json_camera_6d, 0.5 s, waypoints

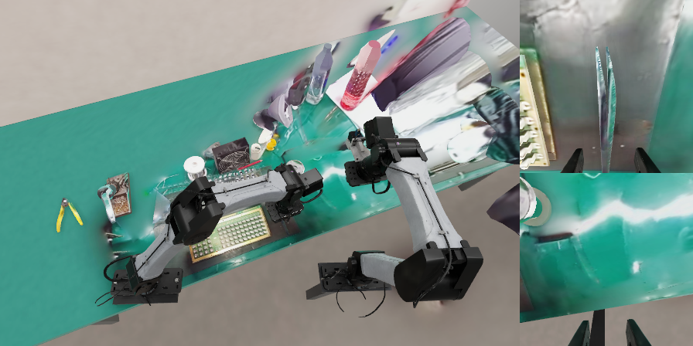R 276 15 811, -6 24 97, 98 -15 9, 30. L 74 138 900, 1 48 88, 93 -33 18, 41. Camera 895, 2 -47 -88
{"right": {"position": [0.276, 0.015, 0.811], "rotation": [-0.169, -0.958, 0.232, 0.984, -0.151, 0.094], "gripper": 0.030}, "left": {"position": [0.074, 0.138, 0.900], "rotation": [-0.373, -0.811, 0.451, 0.928, -0.329, 0.176], "gripper": 0.041}}

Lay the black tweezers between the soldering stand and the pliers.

{"right": {"position": [0.276, 0.015, 0.811], "rotation": [-0.168, -0.958, 0.232, 0.984, -0.150, 0.093], "gripper": 0.031}, "left": {"position": [0.069, 0.151, 0.929], "rotation": [-0.384, -0.817, 0.429, 0.923, -0.333, 0.192], "gripper": 0.040}}
